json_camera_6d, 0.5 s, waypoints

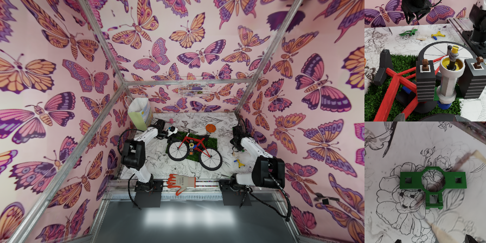R 462 199 848, 43 38 82, 55 61 -58, 51. L -18 129 783, 96 25 8, -15 76 -63, 41. Camera 883, -2 -64 -77
{"right": {"position": [0.462, 0.199, 0.848], "rotation": [0.715, -0.697, -0.055, 0.547, 0.607, -0.576], "gripper": 0.051}, "left": {"position": [-0.018, 0.129, 0.783], "rotation": [0.224, -0.596, -0.771, -0.145, 0.762, -0.631], "gripper": 0.041}}

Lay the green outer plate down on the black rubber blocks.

{"right": {"position": [0.468, 0.218, 0.863], "rotation": [0.738, -0.672, -0.061, 0.535, 0.637, -0.555], "gripper": 0.052}, "left": {"position": [-0.018, 0.129, 0.783], "rotation": [0.222, -0.597, -0.771, -0.146, 0.762, -0.631], "gripper": 0.040}}
